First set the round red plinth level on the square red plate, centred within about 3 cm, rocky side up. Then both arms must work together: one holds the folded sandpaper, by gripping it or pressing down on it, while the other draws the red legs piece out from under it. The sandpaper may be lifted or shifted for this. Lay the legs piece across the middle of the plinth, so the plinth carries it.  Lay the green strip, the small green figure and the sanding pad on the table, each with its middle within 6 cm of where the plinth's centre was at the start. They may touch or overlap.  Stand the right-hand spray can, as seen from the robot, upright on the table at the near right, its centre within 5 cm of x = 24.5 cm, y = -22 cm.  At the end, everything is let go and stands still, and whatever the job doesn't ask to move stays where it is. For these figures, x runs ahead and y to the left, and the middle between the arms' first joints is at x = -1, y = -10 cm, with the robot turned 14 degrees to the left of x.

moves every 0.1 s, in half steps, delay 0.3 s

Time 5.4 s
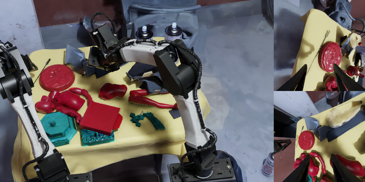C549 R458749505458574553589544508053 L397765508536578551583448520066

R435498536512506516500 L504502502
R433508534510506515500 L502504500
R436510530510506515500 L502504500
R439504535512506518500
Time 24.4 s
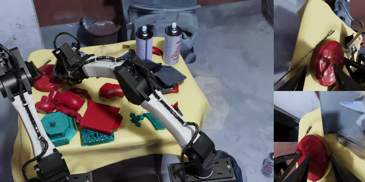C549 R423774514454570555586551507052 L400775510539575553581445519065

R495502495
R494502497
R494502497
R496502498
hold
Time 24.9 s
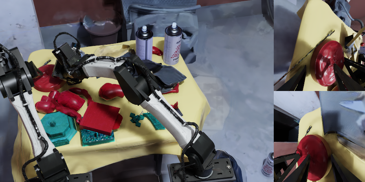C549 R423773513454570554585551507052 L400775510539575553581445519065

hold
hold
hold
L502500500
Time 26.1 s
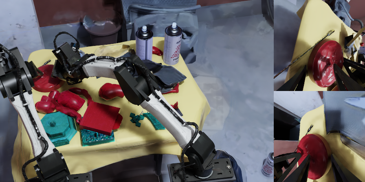C549 R422774513451570553585552509052 L400775510540575553581444519065

L528468500510504449500
L530472500507504457500
R500498498 L532472500507504459500
L530474500507504459500
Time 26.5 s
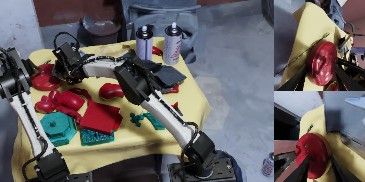C549 R422774513451570552585552509052 L400771511549566557572433517065

L530474500507504459500
R502500500500502498500 L531474498508506455500
R504500501 L527474497508506453500
R504500502 L521474497507504457500
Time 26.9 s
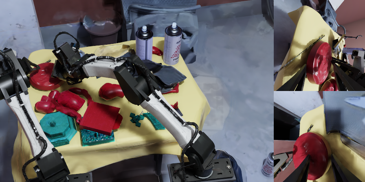C549 R422774513451570552585552509052 L400768512555558560564424515065

R504500502 L521482495504504466500
L519482494504504472500
R504500502 L519484496503504478500
L519484496503504480500
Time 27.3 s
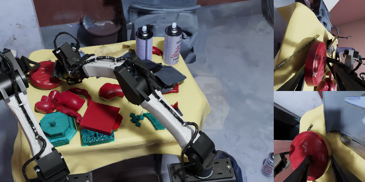C549 R422774513452570552585552509052 L402767512563549561554417512065

L521484497503504480500
L519484496503504480500
R504500501 L519484496504504482500
L515486496504504484500
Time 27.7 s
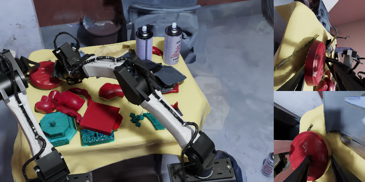C549 R422774513452570552585552509052 L402767512563548561553416512065

L514488498503502488500
L514490500503502490500
L512492500503502494500
L512492500
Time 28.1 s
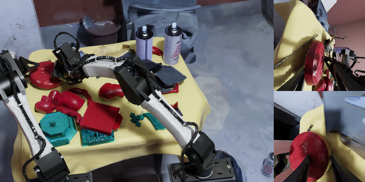C549 R422774513451570552585552509052 L402766511566545561548413512065

R502502498 L512496500
R504504499 L510498499
R504504499 L508500499
R504504499 L508500501
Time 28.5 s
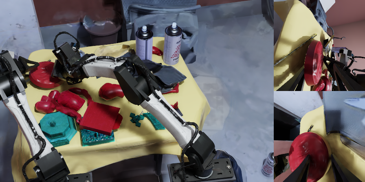C549 R422773513451569553585553508052 L402765511567542561546412511065

R504504499 L506500501
R504504499
R504504499
R504504499 L496500503
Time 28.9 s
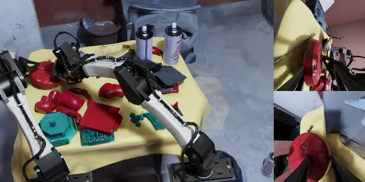C549 R422773513452569553585553508052 L403765511568541561543411511065

R504506497 L494500503499500506500
R502506496 L494498503499500506500
R502504496 L494498503499500506500
R502504498 L494498503
R502504498 L492498503
R502504498 L492496503
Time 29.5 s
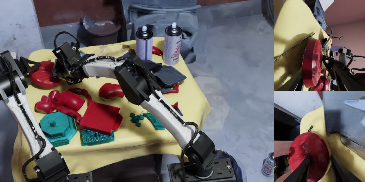C549 R422773513452569553585553508052 L404765511569541560543411511065

R502504498 L492496503
R502504498 L492496503
R514490498 L492496503504500502495
R524476499 L492496501504498502495
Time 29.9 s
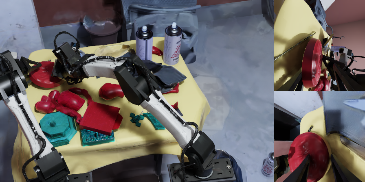C549 R422773513452569553585553508052 L404765511568542560544411512065

R541458497 L492498501504498501490
R551444496 L494500501502498500490
R542440499 L494500499502498500490
R535426508505500505500 L494500499502498500490
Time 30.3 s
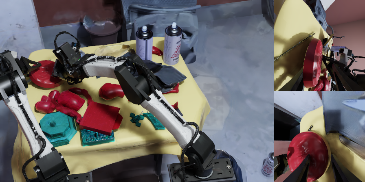C549 R424773512452571552585552508052 L404765511568542560545411512058

R528412518509502509500 L494502499502498500490
R528404520511502511500 L496502499500498500490
R521398523512502514500 L498504498500500500490
R515398524514500514500 L500504498498500500490
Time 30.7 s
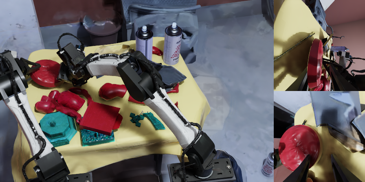C549 R430774508456576548588547506052 L404765511568542560545411511043

R511404524514500514500 L500504498498500500490
R511410522514500514500 L500504498498500500490
R512412520512502514500 L500504498498500500490
R511410522514502514500 L500504498498500500490
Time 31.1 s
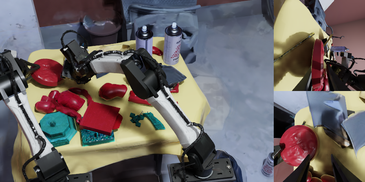C549 R433771508456576548588547506052 L404765512568541560545411510030

R509408525514502514500 L500504498498500500490
R507412525514502514500 L500504498498500500495
R505418527514502514500 L500504498498500500495
R503424525512502514500 L500504498498500500495
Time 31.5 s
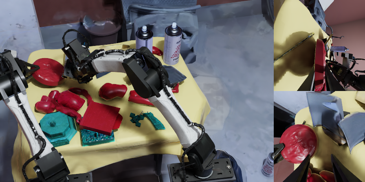C549 R435769507456576548588547506052 L404764512568541560545411510021

R503424525512502514500 L500504498498500502505
R503424525512502514500 L500504498
R503424525514502514500 L500504498
R501428524513502512500 L498504498
R496446518511500509500
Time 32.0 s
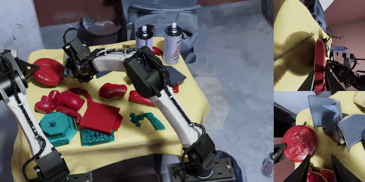C549 R435767507456576548588548506052 L404764512568541560545411510020

R491470511507500507500 L500504498
R489488507505500505500
R489494507503500504500
R491494505 L498504498
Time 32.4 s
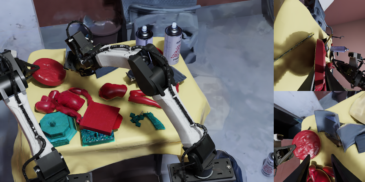C549 R437759509453572551586550507052 L404764512569541560545411510020

R494498503 L498504498
R494500501
R496500501
R496502499
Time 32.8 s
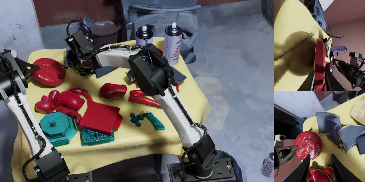C549 R436758510452571552585552508052 L404764512569541560545411510020

hold
hold
R498504500
R500506500
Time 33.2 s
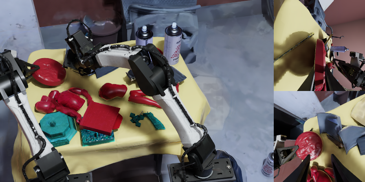C549 R436758510452570552585552508052 L404764512569541560545411510020

R500508500
R502508500
R500508500
R506506499500500500500 L501474496
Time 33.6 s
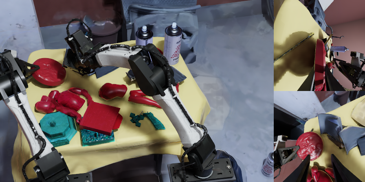C549 R435757510452570553585552509052 L404764512569541560545411509020

R512506500500500502500 L503444492
R512506498 L503442492
R523508497499500504500 L512424483
R532500498501502506500 L523408477505504495500
R534492498501502506500 L527406477507506491500
R536470503505504511500 L545416465510510487500
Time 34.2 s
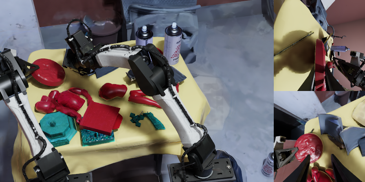C549 R435758510451569553584553509052 L404762509567547558548414514020

R534454504508502517500 L559438451510514485500
R528456502508502515500 L554456458508512485500
R532462502506502517500 L556458457510512483500
R536466503506502517500 L560456457512514485500
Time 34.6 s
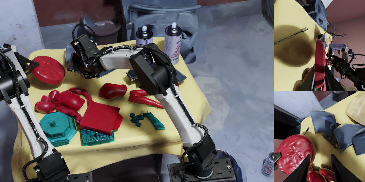C549 R440761510450569553584554508052 L408754503568548556550415512020

R532472498504502513500 L553454466512512485500
R534468500506502515500 L559450465512512483500
R534464500508502519500 L566454458512514483500
R533468496504502515500 L559460461508510481500
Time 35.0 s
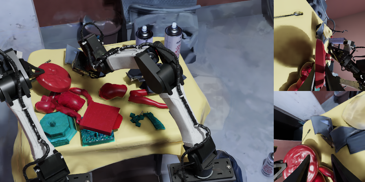C549 R444759510448566554581558508052 L414754496571548551550414511020

R536466501506504517500 L564462456506512481500
R538464501506504519500 L571466450504512480500
R535470496504502517500 L564470454503512480500
R538468499506502519500 L571472447499514480500
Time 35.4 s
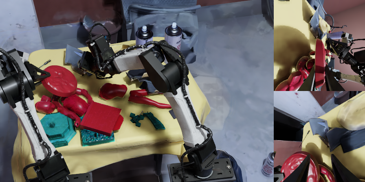C549 R449758511445561556578562509052 L421751489574547548551414504020

R541466497505502521500 L569472448500514482500
R535470492506502519500 L556470455502508484500
R539468495505504521500 L558464455504508484500
R541464495507504523500 L560462455506510485500
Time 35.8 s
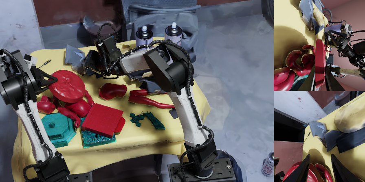C549 R454757511443558558575565509052 L429751482579545542549413501020

R537468493505502521500 L553464462506508485500
R543466495505504523500 L560466457504508482500
R545466494507502523500 L562466453504508482500
R539470491505502521500 L556468459502506482500
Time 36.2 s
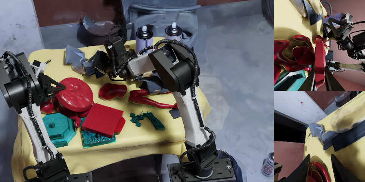C549 R461756510440553560571570509052 L439750472582545535549413497020

R554468491503502521500 L558474459502508482500
R568464488503502523500 L560484457502508482500
R585466482501502522500 L549498466500504482500
R591466481499502522500 L532504484502500484500
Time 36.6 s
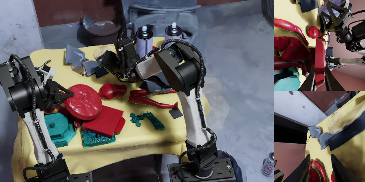C549 R468754511437547562566575509052 L446750464585544529548412493020

R565470482500500518500 L513500508506494487500
R562474476500498518500 L508500515508494487500
R566480472498498518500 L506502519506494487500
R566486470498498516500 L506504519505494489500
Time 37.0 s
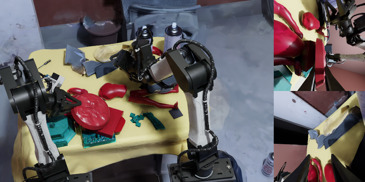C549 R482752510436543564560580506052 L452753457587543523546411493020

R572484473498500516500 L504504519505494489500
R572482469498498518500 L504502519505494489500
R558486469498496516500 L504502519503494490500
R563486468498496516500 L502502518503494490500
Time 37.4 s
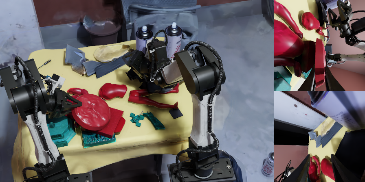C549 R493751508435540564556583504052 L453753457588542524545411492020

R565488466498496516500 L502502518503494490500
R551490466498496514500 L502502516503496490500
R554490469498496514500 L502500512503496492500
R555490465498494514500 L501498508
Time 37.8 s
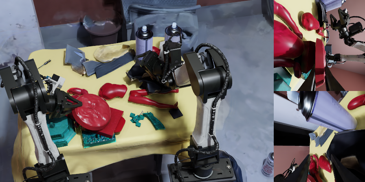C549 R505750506434538565550586502052 L453754457588540525543410492020

R566494460496494514500 L499496504
R575496461498496514500 L500496502
R570498458498494512500 L500496500
R564504456497492512500 L500496500
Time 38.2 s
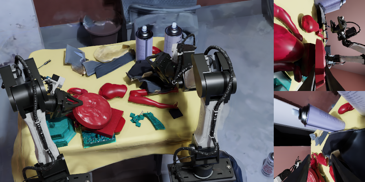C549 R516749505433535566545589499052 L453754459589538527541409491020

R560506455498490512500 L500496498
R558510453497490512500 L500496498
R555518450490492513500 L500496498
R553524450484492516500 L500496498
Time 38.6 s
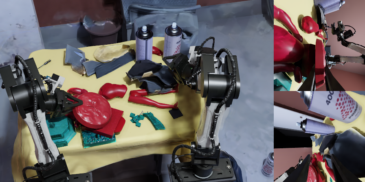C549 R531748503433530568540592498052 L453754459589537528541409491020

R545534449469494522500
R539540450456494529500 L500496498
R532544458448496532500 L502496498
R529548461445498533500 L502496498
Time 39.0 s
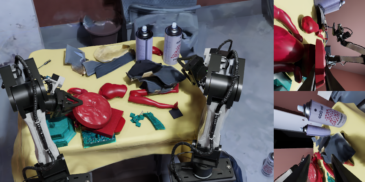C549 R543748500433528569535594496052 L453754459589537528541409491020

R511546461454496528500 L502496498
R497552463463494526500
R486552470471494521500
R487548478478494517500
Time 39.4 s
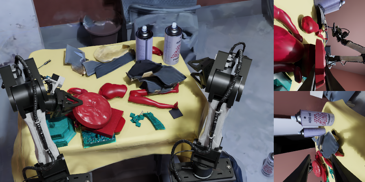C549 R551752499432533566524594478052 L453754459589537528541409491020

R490540481482496514500
R490526483486496512500
R490520487491496511500
R487520488493496509500
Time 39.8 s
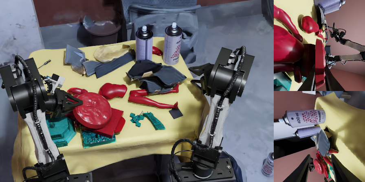C549 R551758498430536562520593469052 L453754459589537527541409491020

R485522492493496509500
R483520494495498509500
R485518492495498509500
R485514490495498507500
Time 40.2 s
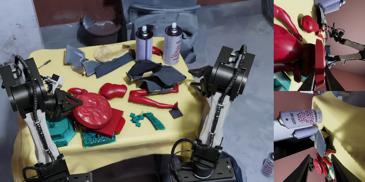C549 R551760498429536561519593467052 L453754459589537527541409492020

R484514484493498509500
R484514482491496509500
R484516480489496509500
R482516480489496509500
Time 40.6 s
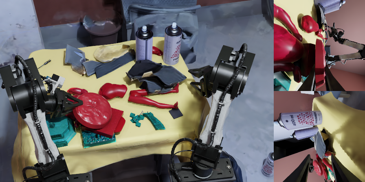C549 R551761499430535562519593469052 L453754459589537527541409492020

R482516480489496509500
R484514480491498509500
R490512485491498507500
R495506489493500505500
